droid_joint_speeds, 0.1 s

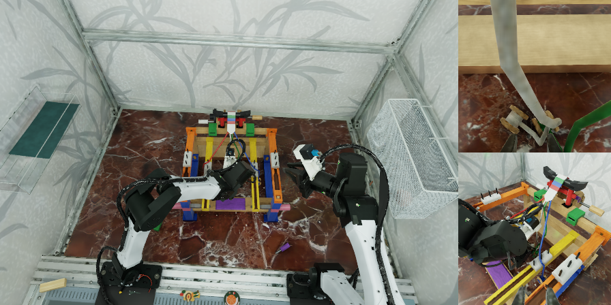R joints 3 53 55 -33 -43 -23, 266 -176 297, 59 72 -37, 78 -63 0, 16. L joints -49 117 74 -9 -36 -39, 390 3 50, 76 2 -65, 3 -100 1, 23. Camera -155 -23 967, 57 3 -82, 6 -100 0

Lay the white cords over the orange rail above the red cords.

[0.00, 0.00, 0.00, 0.00, 0.00, 0.00, 0.83, 0.02, 0.08, 0.05, 0.04, 0.01, 0.02, 0.74]
